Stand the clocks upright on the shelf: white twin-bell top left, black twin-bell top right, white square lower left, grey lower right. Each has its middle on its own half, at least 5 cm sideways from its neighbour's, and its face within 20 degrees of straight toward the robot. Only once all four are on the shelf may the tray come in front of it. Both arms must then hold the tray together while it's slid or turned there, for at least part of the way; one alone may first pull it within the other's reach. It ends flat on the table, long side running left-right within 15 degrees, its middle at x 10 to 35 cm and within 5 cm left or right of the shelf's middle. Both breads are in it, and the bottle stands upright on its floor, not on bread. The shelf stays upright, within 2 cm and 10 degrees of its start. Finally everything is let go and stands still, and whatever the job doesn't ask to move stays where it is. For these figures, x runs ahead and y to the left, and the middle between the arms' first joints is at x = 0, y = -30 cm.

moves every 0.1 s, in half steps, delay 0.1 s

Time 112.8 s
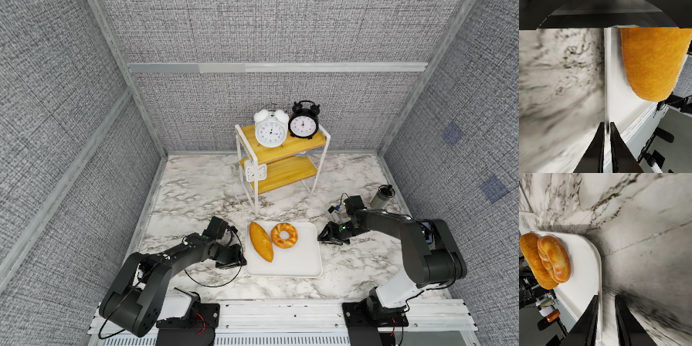C550 R560716343442581507582558499023 L484718321563578500578437498016

R512434466491494513500 L495470505502502493500
R513414460489492515500 L479448507502502493500
R507406451487488515500 L472426513504504493500
R516410449494484510508 L473402517508506490500
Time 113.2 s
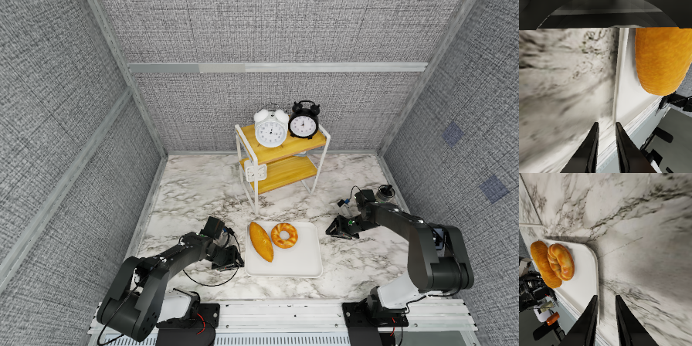C550 R567708347445583512583555498024 L480716319560580499580440501024

R528418448501480504508 L475394508508508490500
R558436461512480489525 L471406501511508503500
R581450476519480477521 L467418500516506517500
R594456504515492468531 L449432512530500540500
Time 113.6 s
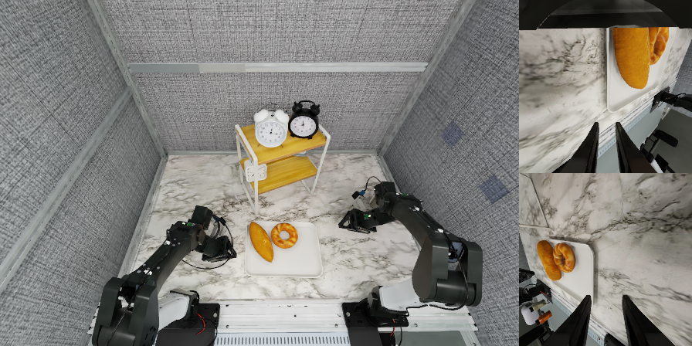C550 R581697348453586519588547505046 L474703323558582504582442497024

R595458526509502463521 L430440527542494556500
R592458550501516461529 L413434540555484567500
R589468561492530459519 L403422548562476569500
R589478569487546464510 L407416549560472562500
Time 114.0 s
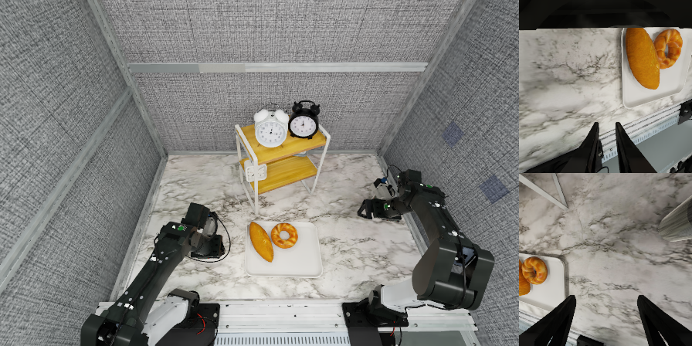C550 R603688357481593531598519503085 L463694325531592522595470490024

R588480573490558465500 L414412546555470550500
R578484576494568477500 L441432537541476533500
R570488578501572487500 L464448529529482518500
R541500560504560499500 L487464524520490505500
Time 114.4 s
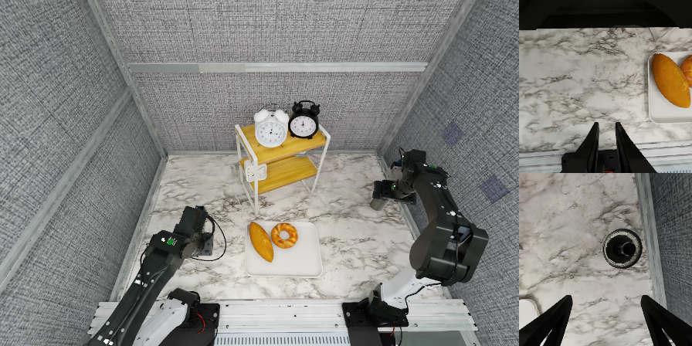C550 R622683373514594531596495474090 L450685328502589545600499497024

R518508541504546509500 L501468522516496498500
R490514517501526514500 L511470520513498495500
R471514507500512516500 L515472519512500491500
R459516502500504516500 L517472520512500491500
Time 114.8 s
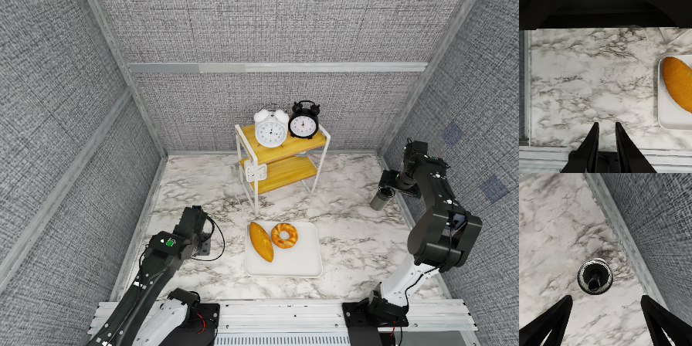C550 R631682380527592530587491451090 L448684328496588547600505500024

R455518503498498519500 L517472520514500488500
R455518503498496519500 L517476519512502491500
R453518503498496519500 L514484515508502492500
R457518502498494517500 L511490510506502492500
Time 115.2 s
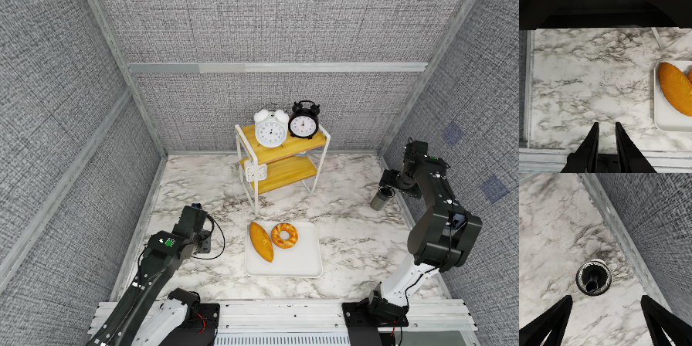C550 R632682380527592530585491448090 L448681330497587550600503501024

R463516499497494515500 L508494506503502495500
R468516497497494511500 L505498503
R480514495496496507500
R490512494495498505500
